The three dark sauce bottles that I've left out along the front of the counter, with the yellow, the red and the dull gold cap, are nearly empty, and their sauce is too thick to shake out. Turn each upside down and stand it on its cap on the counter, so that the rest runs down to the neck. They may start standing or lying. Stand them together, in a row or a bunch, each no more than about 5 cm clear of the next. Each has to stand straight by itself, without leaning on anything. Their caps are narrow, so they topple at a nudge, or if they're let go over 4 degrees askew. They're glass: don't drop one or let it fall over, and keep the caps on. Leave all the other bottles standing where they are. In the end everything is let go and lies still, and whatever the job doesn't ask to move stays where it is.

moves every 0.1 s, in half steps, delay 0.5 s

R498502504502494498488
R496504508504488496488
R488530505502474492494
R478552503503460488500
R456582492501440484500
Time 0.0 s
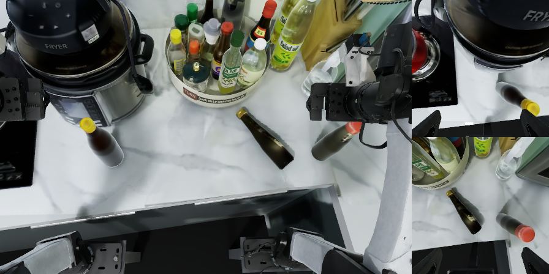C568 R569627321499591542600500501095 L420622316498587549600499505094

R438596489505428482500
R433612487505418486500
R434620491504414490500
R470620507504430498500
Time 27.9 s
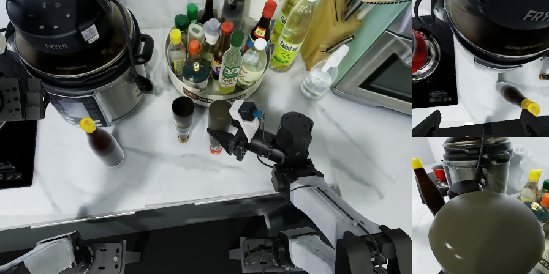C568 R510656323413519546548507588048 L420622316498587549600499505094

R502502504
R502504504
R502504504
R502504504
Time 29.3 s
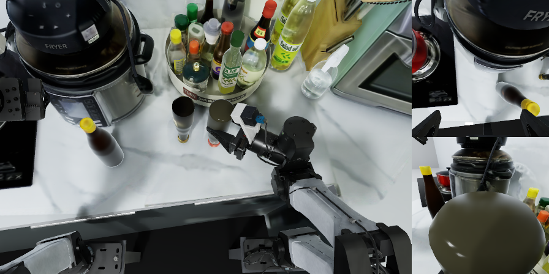C568 R510656323413512547547497588048 L420622316498587549600499505094

R502522498494500498490 L496502490497508514500
R502522496492500498540 L503506472493526532500
R502522496490500498540 L512508454488540549500
R502526496488500497535 L531510443479562567500
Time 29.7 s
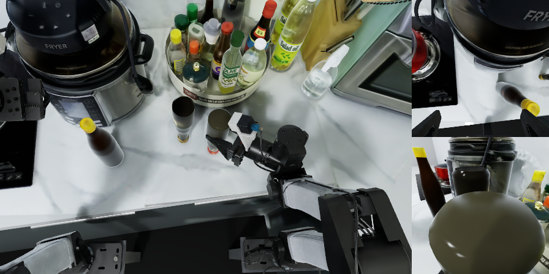C568 R510664323413513547547499588048 L420622316498587549600499505094

R502532494484500497509 L537512442474576579500
R502532494484500497500 L542518456470584585500
R500532494484500497500 L541522468468586587500
R501534488482496497500 L545522484470586589500
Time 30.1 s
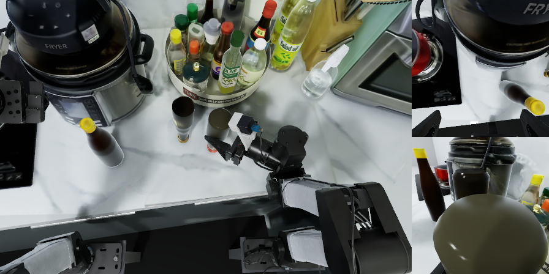C568 R510662323413511548547496588086 L421623314493588547599510496094

R503532482482494497500 L548524494472584591500
R515526469482490497500 L550532500472584595500
R526522457482488497500 L552536502474584595500
R547506444484488499500 L546544498476584597500
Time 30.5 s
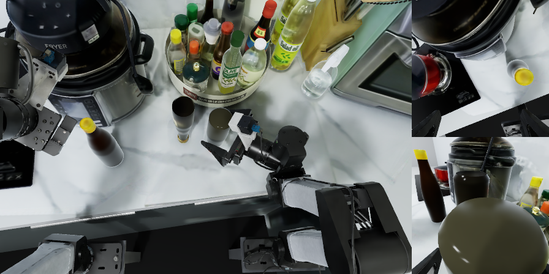C568 R510663323413512547547497588094 L434624308482588544578540452094

R557496432486486501500 L542552494478584597500
R561484431488488503500 L533564485476580599500
R557480431488488505500 L529570483476578597500
R545468442490490506500 L519574481476570591500
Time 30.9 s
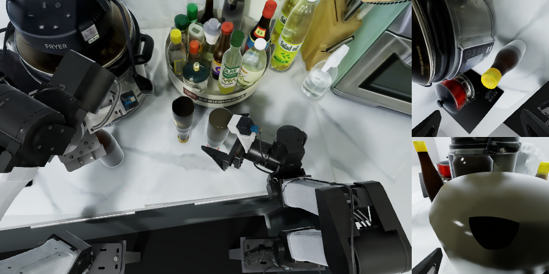C568 R512668320412517544545505589094 L447629307469583545524553419094

R538452456494490506500 L511572476476562585500
R530434463498492506500 L501556478483548569500
R526424465500494508500 L497544482487538555500
R519428469504496508500 L492522490492524538500
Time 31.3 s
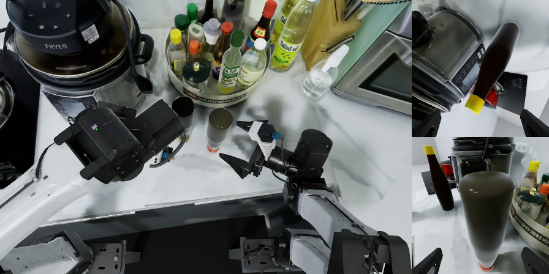C568 R524664313412518544546505589094 L456641304455573552464538415094

R515430475506496506500 L490508494497514526500
R511448484506498504500 L490498498499508518500
R506460494506498504500 L488496497499506516500
R500478494502498504500 L488496499499504516500
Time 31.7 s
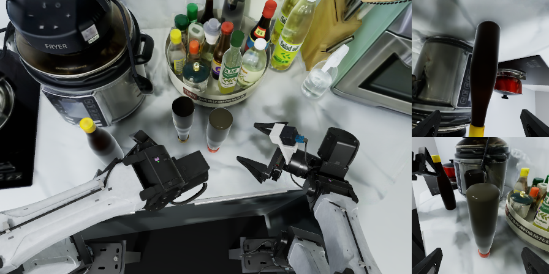C568 R532654311413518546547503588094 L459654299446562557433509427094

R498484496502498506500 L488496499499504516500
R498484496 L488496499499504516500
R500482496 L488494497499504514500
R498484496 L490494498498502510500
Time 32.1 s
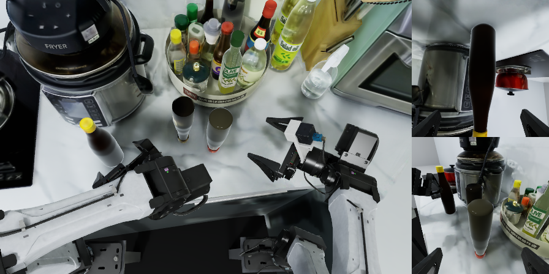C568 R535646310413516547548499588094 L459656298446561559429505429094

R498484496 L492494498498502508500
R498486496 L494498498
R498490496
R500492498
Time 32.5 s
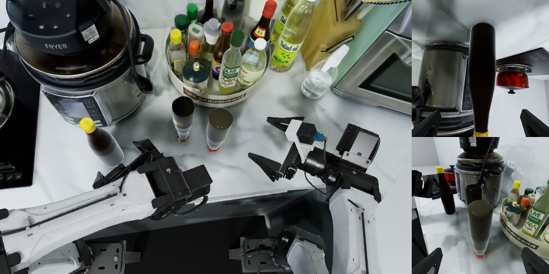C568 R535646310413516547548499588094 L459656299445558559428503430094

R500496500
hold
hold
hold
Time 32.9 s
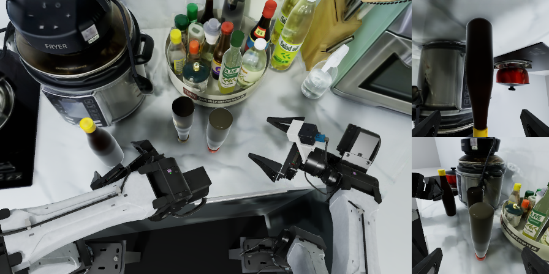C568 R535645310413514546547499588094 L458655298443557560428500431094

L508508510502502494500
L515516521502506492500
L514540541505508488500
L509558560509508484500
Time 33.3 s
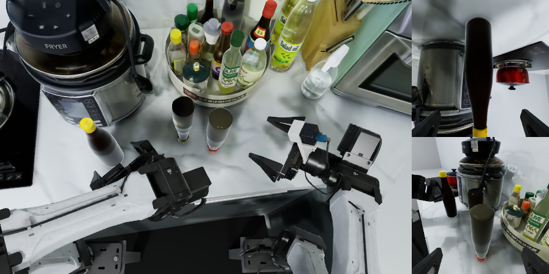C568 R535644310412514546547500588094 L458655298443557559428500431094

L493572572511506486500
L487572577515506487500
L479560573515506487500
L473548571515504489500
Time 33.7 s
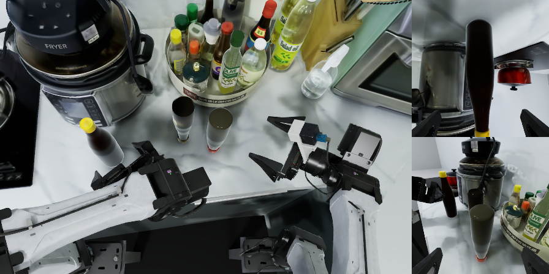C568 R535644310412513546547499588094 L458658299445557560426498433094

L475528559513500489500
L480514549512498491500
L490502534510498490500
L493498520510498492500
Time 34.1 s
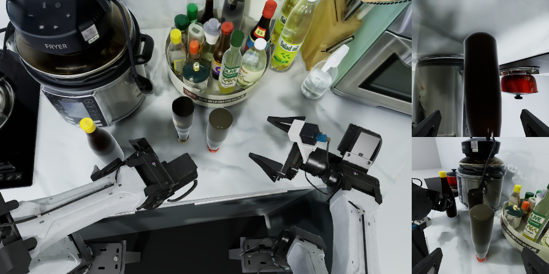C568 R535644310412513546547499588094 L451672307443557559426496433094

L499492514510498492500
L501490514510498492500
L503488514510496490500
L503488514510496490500
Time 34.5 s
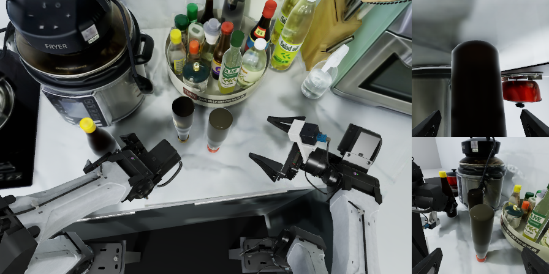C568 R535644310412513546547499588094 L445678312442558558427495432094

L503488514510496490500
L503488514510496490500
L503488512510498492460
L506492510508498494460
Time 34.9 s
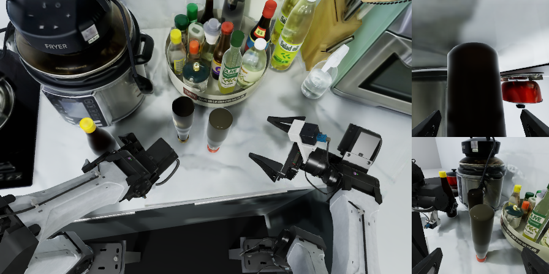C568 R535644310412513546547499588094 L444678312442558558426495432094

L504494506504500496462
L502498504502500498482
L502498502502500498483
L502498502502500498483
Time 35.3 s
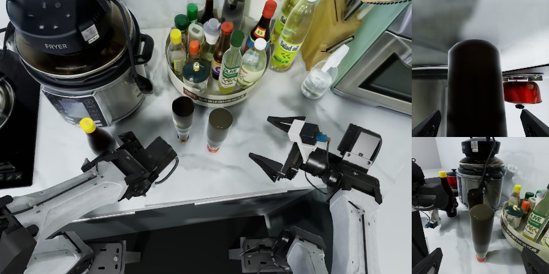C568 R535644310412513546547499588094 L444678313443557559427498431076

L496480504506498502490
L492462506510496506490
L498452498503492486490
L506442492496488466490
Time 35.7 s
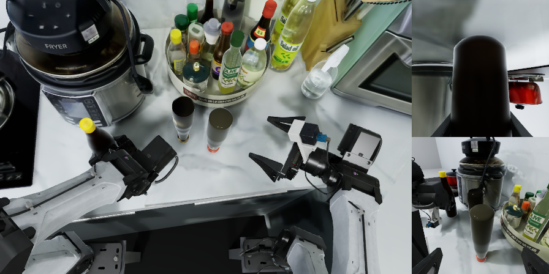C568 R535644310412513546547499588094 L444677313444557559427500431056

L521440489493482436490
L531452483490478417490
L535472478484474409490
L541488474480474407490
L549496476480474407490
L557496481480474405490
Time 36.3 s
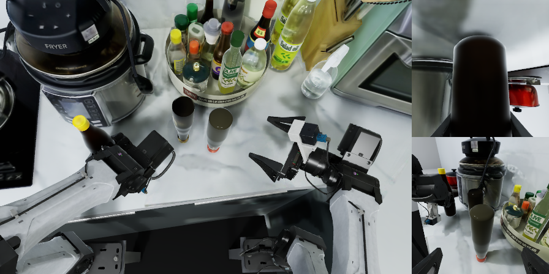C568 R535644310412513546547499588094 L445671312450566556431508428056

L561492483482476403490
L565488487482476401490
L567488487485476399490
L569494485483476399490
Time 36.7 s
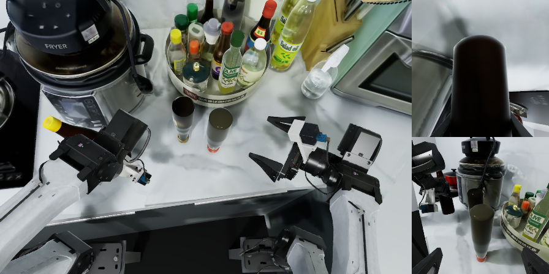C568 R535644310412514546547499588094 L446670308474587542452526416056

L565508481480474401490
L565512483480474401490
L558516491484472407490
L554516498488472413490
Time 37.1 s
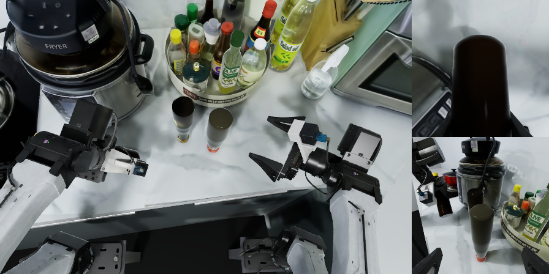C568 R535644310413514546547499588094 L448671305505595530481531407056

L548528504493478430490
L540538508497484442490
L538530508500492458490
L534520508503498468490
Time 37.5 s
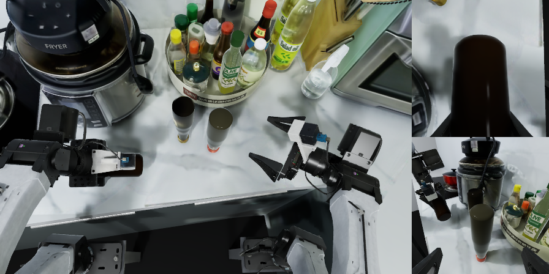C568 R535644310413514546547499588094 L449678299534591521511518402056

L536498510505502472490
L534492506503502474490
L524500493497502482490
L517510483491500488490
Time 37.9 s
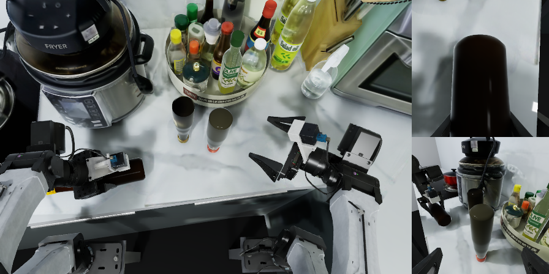C568 R535644310413514546547499588094 L450689296548586519528505404056

L517510483490500490525
L515508483490500490525
L515506485490500490519
L517504487490500490500
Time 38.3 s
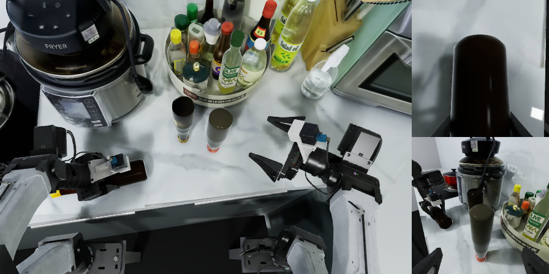C568 R535644310413514546547499588094 L451691297551584520528506404056

L517504487490500490500
L517504487492500490500
L515502489494500490500
L514500491496500490500
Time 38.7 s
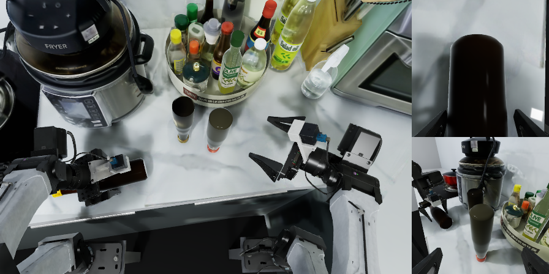C568 R535644310413514546547499588094 L451691297551584520528506404079

L512498495498502492500
L510498494498502494500
L506498494
L504498496
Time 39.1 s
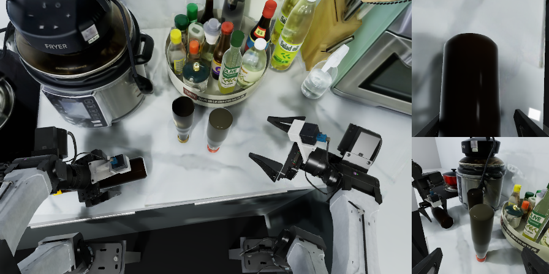C568 R535644310413514546547499588094 L451692296552584519529503404079

L502498496
hold
hold
L488504493489494516507
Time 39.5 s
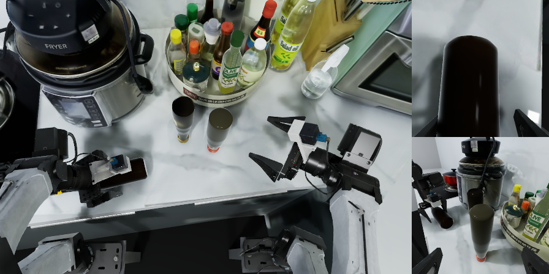C568 R535644310413514546547499588094 L452692296554582518529502404079

L474510489481486531507
L464508494477484557500
L454504504477484577500
L455498514480486589500
L453496520482488593500
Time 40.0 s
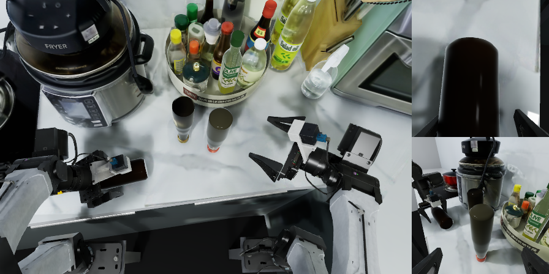C568 R535644310413514546547499588094 L452692295555582518529501404082

L461500526486490587500
L467502531490494580500
L479504531497500560500
L491504530500504542500
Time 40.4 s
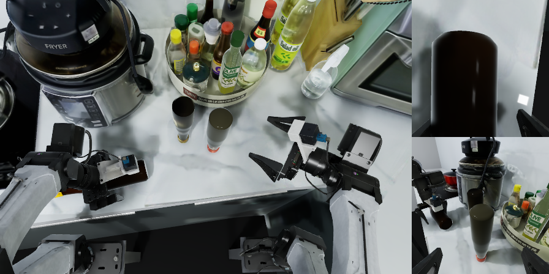C568 R535644310413514546547499588094 L452692293532595507529497404086

L489498528505502526500
L489494526509500518500
L487490525511498515500
L487490523509500512500
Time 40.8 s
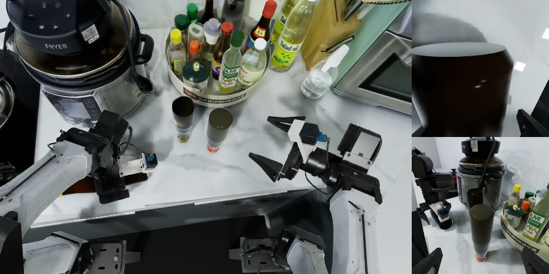C568 R535644310413514546547499588094 L453694295498600495527495404086

L489490524510500510500
L489490524510500510500
L491492522510500508460
L493496514506502506460
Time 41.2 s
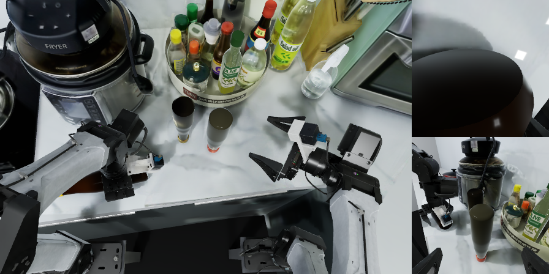C568 R535644310413514546547499588094 L453695295491599493527495404086

L496500508504502504470
L498500506502502502482
L498500506502502502483
L498500506502500502483
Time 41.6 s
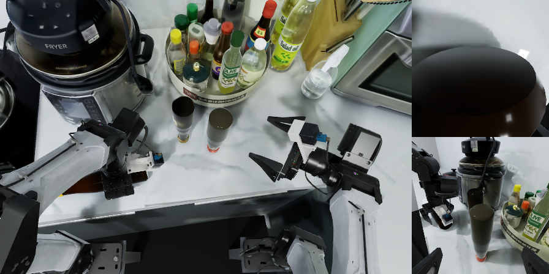C568 R535644310413514546547499588094 L452694297488599496527499404068

L496488500500500504490
L492478494
L510448500505494488490
L532422509511488470490
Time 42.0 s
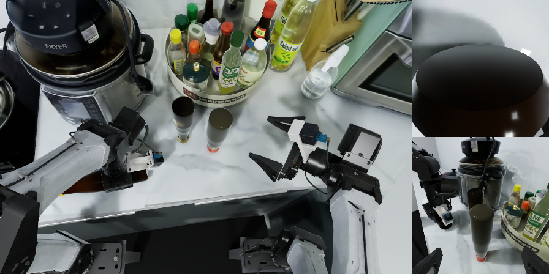C568 R535644310413514546547499588094 L452694297488599496527499404056

L562388535531480441490
L588368552544476418490
L593356558550474402490
L599348563555478396490
L601338567557484392490
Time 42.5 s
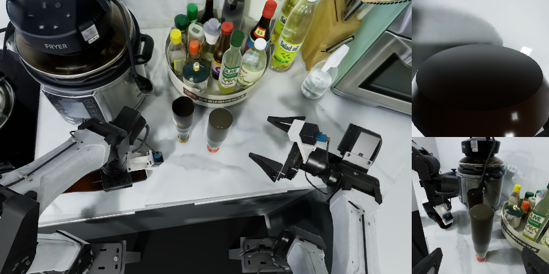C568 R535644310413514546547499588094 L452691298488599497527501404056

L601328569561490389490
L593326560561498387490
L586322552565504389490
L576326541565512395490
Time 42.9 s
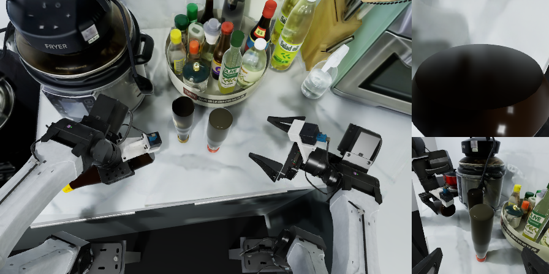C568 R535644310413514546547499588094 L460673304521596520542510410056

L568324535569518401490
L559344527566522411490
L549362518566526423490
L542386510559526437490
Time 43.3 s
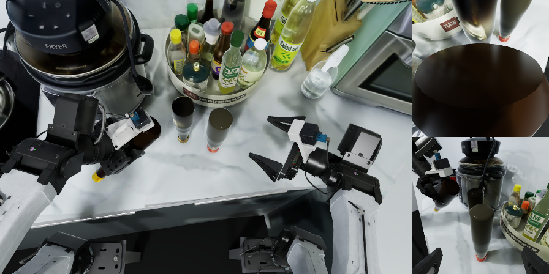C568 R535644310413514546547499588094 L469657311554572544556508418056

L534404504554524448490
L528420501548522462490
L520432499541518472490
L516432497539516480490
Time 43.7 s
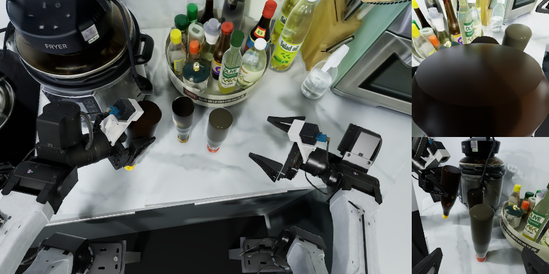C568 R535644310413514546547499588094 L475651316573542554560497420056

L512432495537514484490
L512428493537514486490
L510426492537516488490
L512426493537516488490
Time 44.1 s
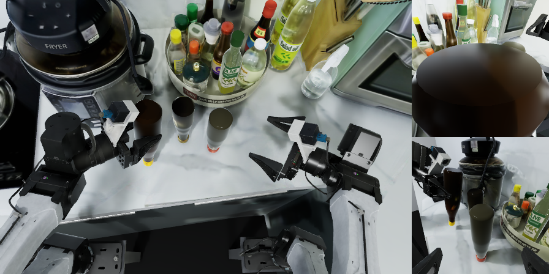C568 R535644310413514546547499588094 L478653317580528553558491419056

L512426493537516488490
L510424494537514488490
L510424494537514490490
L508428494537512490490
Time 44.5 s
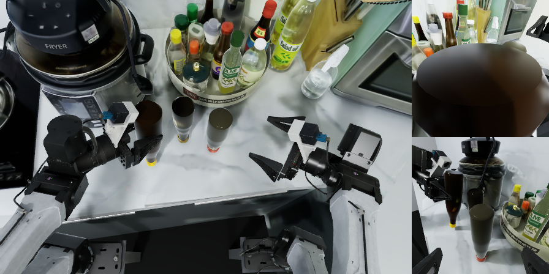C568 R535644310413514546547499588094 L478653317580527554558490419056

L508436494532510491490
L508444496530508493490
L506458500522506495490
L502474504516502497490
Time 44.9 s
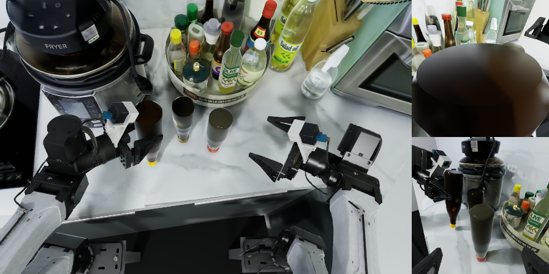C568 R535644310413514546547499588094 L479652317581525553556490418056

L500484506510500498490
L498492506506498500490
L498500506
L498504504
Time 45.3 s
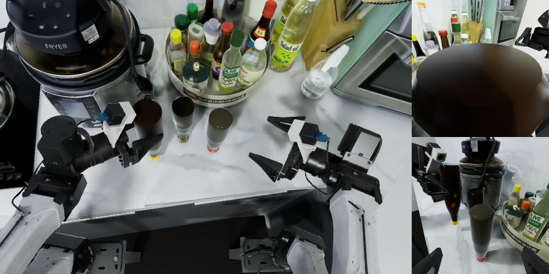C568 R535644310413514546547499588094 L480646316585517550552497414056

L498504504
L498504504
L496504508506496500490
L496506510512494499490
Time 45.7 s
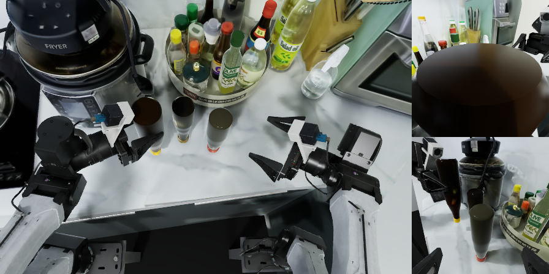C568 R535644310413514546547499588094 L480644316585513550551501414056

L496528510514494499490
L496550506510494498490
L496564504504494500490
L496564502500496500490
L496548502498496500490
L498538500496496500490
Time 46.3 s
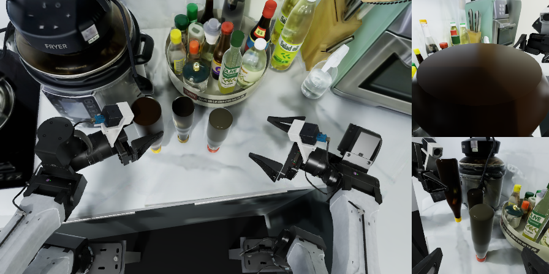C568 R535644310413514546547499588094 L480645316585511551551504414056

L498522500
L496522498494496502490
L496522498492496502539
L496522498492496502539
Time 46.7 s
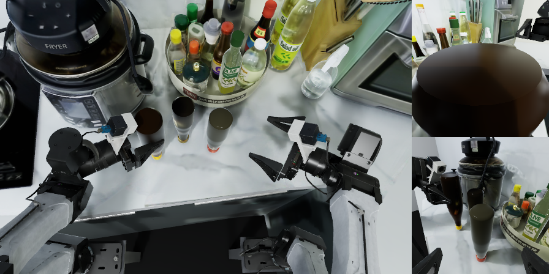C568 R535644310413514546547499588094 L480657316585513552552500415056

L496528498488496503527
L496540496482496503500
L496542496480496503500
L496542494480498503500
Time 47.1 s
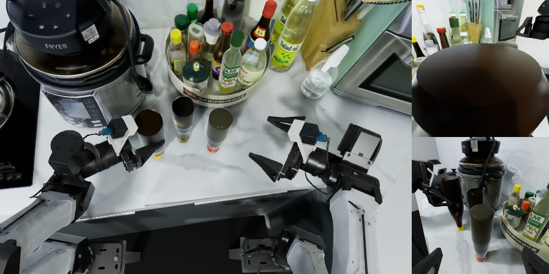C568 R535644310413514546547499588094 L480656316585510552552504415066

L499544488478502505500
L499542484478506505500
L489536471478510505500
L482528459480514503500
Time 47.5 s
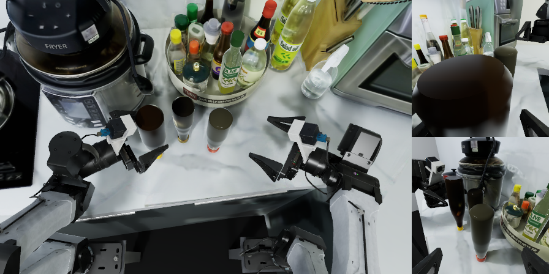C568 R535644310413514546547499588094 L479655317584508553553506415094

L466514444484516501500
L459506432484518499500
L451492430488516497500
L453484430490516496500
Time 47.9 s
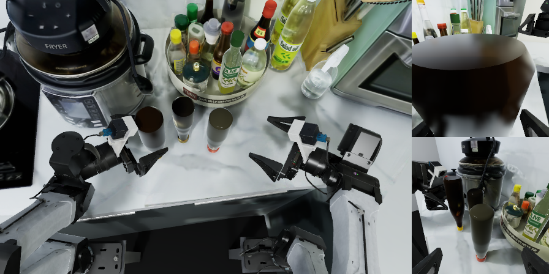C568 R535644310413514546547499588094 L478660316584515552553499415094

L460474444494512494500
L470462459500510494500
L483464475504508496500
L491468486506506498500
